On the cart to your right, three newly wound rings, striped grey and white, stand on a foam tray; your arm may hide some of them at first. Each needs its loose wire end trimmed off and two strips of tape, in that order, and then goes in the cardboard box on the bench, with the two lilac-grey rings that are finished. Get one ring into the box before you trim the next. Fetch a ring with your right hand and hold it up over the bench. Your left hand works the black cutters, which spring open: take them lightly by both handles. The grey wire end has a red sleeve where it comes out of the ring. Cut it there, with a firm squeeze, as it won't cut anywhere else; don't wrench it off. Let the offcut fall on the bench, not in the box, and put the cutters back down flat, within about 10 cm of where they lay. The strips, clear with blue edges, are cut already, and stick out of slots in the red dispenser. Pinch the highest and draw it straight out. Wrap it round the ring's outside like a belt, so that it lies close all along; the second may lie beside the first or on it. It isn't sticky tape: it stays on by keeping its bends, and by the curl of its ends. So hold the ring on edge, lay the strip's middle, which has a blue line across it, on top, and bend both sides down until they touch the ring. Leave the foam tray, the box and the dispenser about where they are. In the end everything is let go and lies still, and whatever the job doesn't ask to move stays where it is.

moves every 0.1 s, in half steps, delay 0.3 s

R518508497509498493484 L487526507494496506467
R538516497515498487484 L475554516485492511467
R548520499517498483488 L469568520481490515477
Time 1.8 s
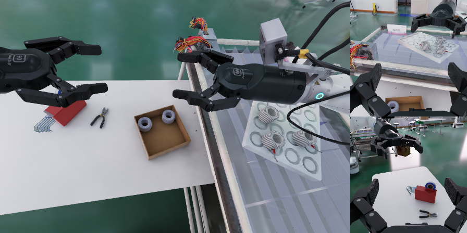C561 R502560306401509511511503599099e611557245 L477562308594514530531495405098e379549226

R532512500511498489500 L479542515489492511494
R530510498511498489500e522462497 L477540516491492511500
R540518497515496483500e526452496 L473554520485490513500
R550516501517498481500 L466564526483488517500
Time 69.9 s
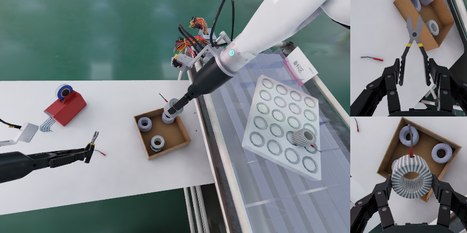C561 R513623323462592503558521578062e587509284 L444647288570561537571437469046e375543216

R447522488507484513490
R435528482507482515490
R459518489505490508490
R457518489507490509490
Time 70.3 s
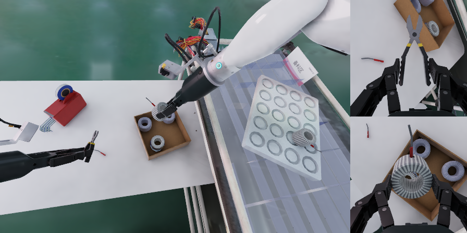C561 R503627320455589503548521585062e588516284 L443647289570561538571437469046e375543216

R443522488509484513490
R433528479509482515490
R457516489505490508490
R457516489507490509490
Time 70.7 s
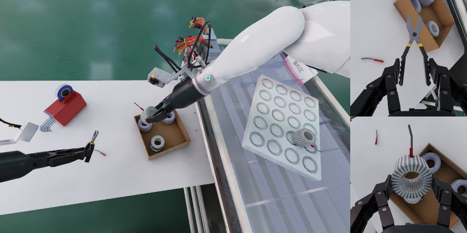C561 R493632318448585503537520591062e587522285 L443647289570561538571437469046e375543216

R441520488511486513490
R431528479511484513490
R455518487505490508490
R455516491507490509490e486548493
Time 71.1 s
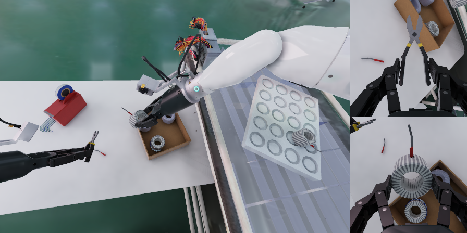C561 R482636316441581503527516595062e585530285 L443647289570561538571437469046e375543216

R443520490511488513490e483560489
R437528478511486513490
R457518485505492508490
R462512491506492506490
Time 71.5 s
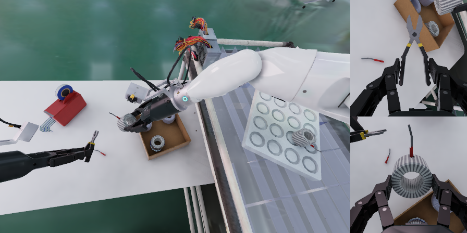C561 R471640313435576503517511598062e582539284 L443647289570561538571437469046e375543216

R462512495508492507490
R465512490506494506490
R470506492504496506490
R476506496504496506490
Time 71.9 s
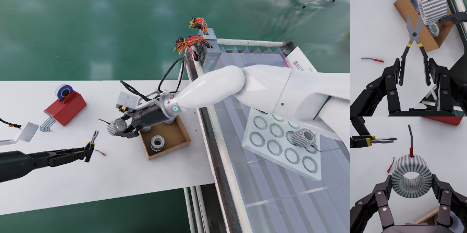C561 R463645311431572502509506599062e578548282 L443647289570561538571437469046e375543216

R480504497504496504490
R482504493
R482502497504498502490
R484504497504496504490e493522489
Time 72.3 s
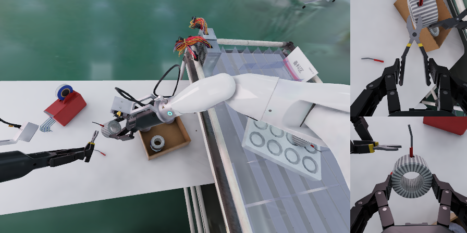C561 R458647310428569502505503600062e576552281 L443647289570561538571437469046e375543216

R484506495504496504490e493522489
R490504495
R494500498
hold
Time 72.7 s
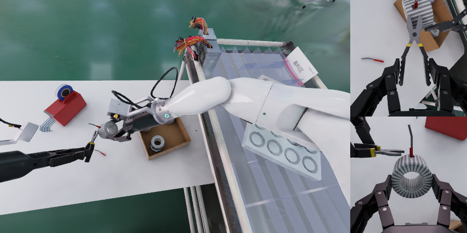C561 R455647309426568502503501600062e574555280 L443647289570561538571437469046e375543216

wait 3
L501494514498498498500
L502486526
L504488528
L507494522
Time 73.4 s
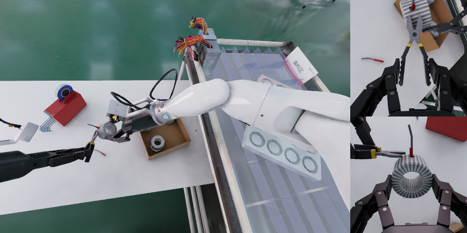C561 R454648309426567502503500600062e574556280 L443647289570561538571437470046e375543216

L505498512498500500490
hold
L500502498500502500460
L502500498500502500460
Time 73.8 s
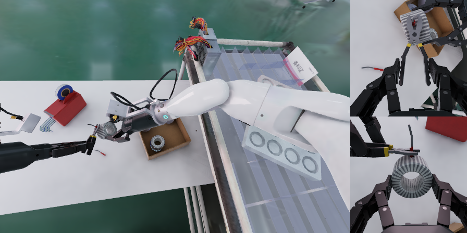C561 R454648309426567502503500600062e574556280 L444645295570560538571436471045e375544219

L504498500500500500469
L504498498500500500471
L504498498500500500471
L504498498500500498471
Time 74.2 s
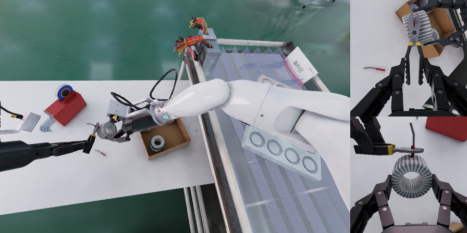C561 R454648309426567502502500600062e574556280 L444645295570561538571436471029e375544219

L504498498500500498514
L504500498500502500513
L502500498500502500510
L494502502
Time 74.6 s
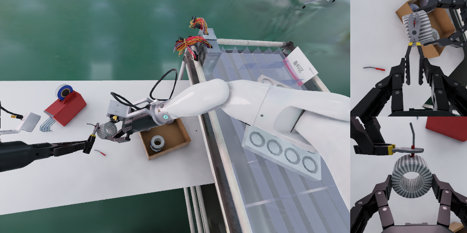C561 R454648309426567502502500600062e574556280 L444645295570561538571436471030e375543219

L494504502
L494502502
L496502502
L482512497501498510500
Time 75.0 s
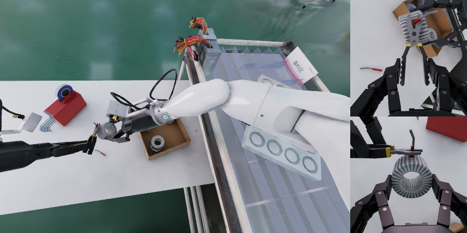C561 R454648308426567502502500600062e574556280 L445645295571560537571436470043e375544219

L468522492501498518500
L469530518501498522500
L479530551500496524500
L487526567502498524500
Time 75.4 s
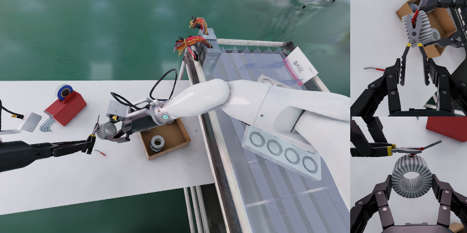C561 R454648309426567502502500600062e574556280 L443646295568563538574439470043e375542219

R499494520502510504490 L488526565504500524500
R495490540505518508490 L483526567502500524500
R499492546507522509490 L483524567502500524500
R504498526504514504490 L491512543503502516500
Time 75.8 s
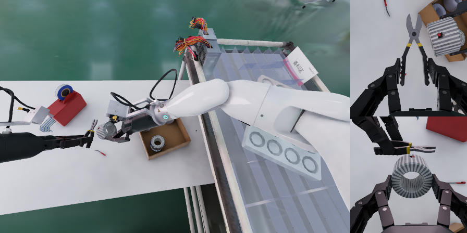C561 R453647309425567503504500600062e574556279 L438653304555574539583452473043e374539223

R502496526506512506490 L493516542503504516500
R497492538505520510490 L486526555501500520500
R499494542507522511490 L489524571502502524500
R497488548511524513490 L489532567500502530500
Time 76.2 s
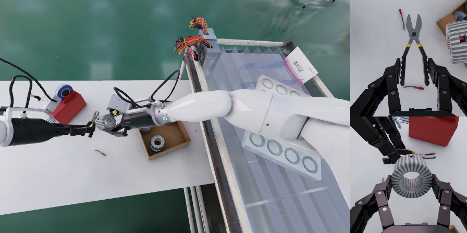C561 R452645317423562515516496599062e577558278 L436657315544580540590464474043e377537234

R496484554513528517490 L492540562500502536500
R498490532507518511490e504594416 L499524544502506526500
R500494524505522510490e495636365 L503534540502508530500e556516564
R498486530503532518490e480668320 L508548537500508534500e566546557
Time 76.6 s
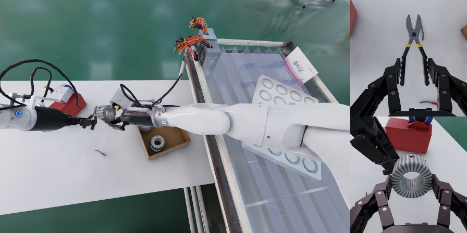C561 R451642327421552531533494594062e578560275 L433664326529587539595478478043e384534250

R505490520504542526490e463688273 L505564522500506524500
R514500503502542528490e443680248 L501570514501504510500
R518504465504532524490e431636249 L494554504
R516494447509528523490e423592270 L502530502
